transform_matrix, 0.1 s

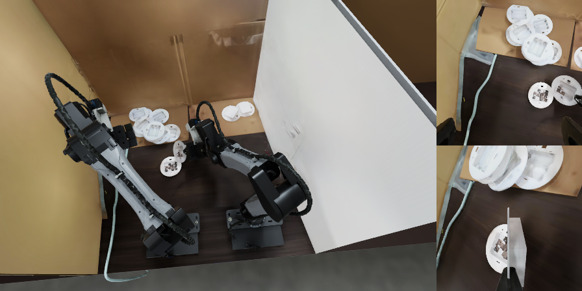R 253 82 105, 34 68 -65, 38 -73 -56, 1. L 201 264 313, 55 15 -82, 25 -97 0, 93. Camera -182 -25 923, 48 -2 -88, -9 -100 -3
right matrix: 0.859 0.383 0.339 0.253 0.061 -0.734 0.676 0.082 0.508 -0.560 -0.654 0.105; gripper: 0.001
left matrix: 0.793 0.252 0.554 0.201 0.206 -0.968 0.145 0.264 0.573 -0.001 -0.820 0.313; gripper: 0.093

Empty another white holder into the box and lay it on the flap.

right matrix: 0.775 0.559 0.295 0.255 0.203 -0.662 0.722 0.095 0.599 -0.500 -0.626 0.110; gripper: 0.000
left matrix: 0.793 0.252 0.555 0.202 0.206 -0.968 0.145 0.264 0.573 -0.001 -0.819 0.313
